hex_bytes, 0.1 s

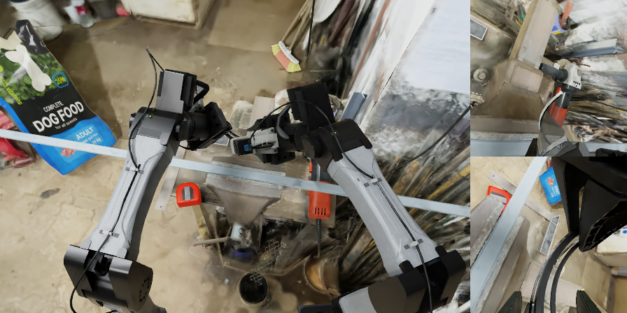R 36 614 396, -63 67 39, -16 -60 78, 47. L -31 616 430, 54 71 45, 74 -66 16, 18. Camera 906, -1 87 50, 100 1 0

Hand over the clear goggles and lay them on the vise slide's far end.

8017FD8058008008007EC800800800800800800E0A
